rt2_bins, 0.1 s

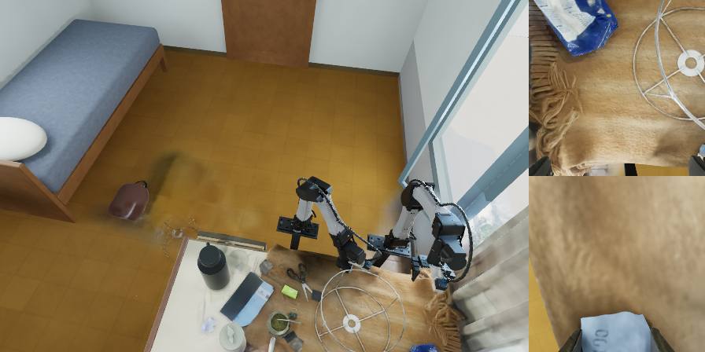R 160 38 18, 10 34 -93, 96 -28 0, 46. L 270 275 305, 47 0 -88, 0 -100 -1, 93. Camera 787 -227 1500, -58 -13 -81, -22 97 0

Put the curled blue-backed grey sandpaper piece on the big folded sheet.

0 127 126 131 126 129 128 133 128 128 128 128 128 128 0
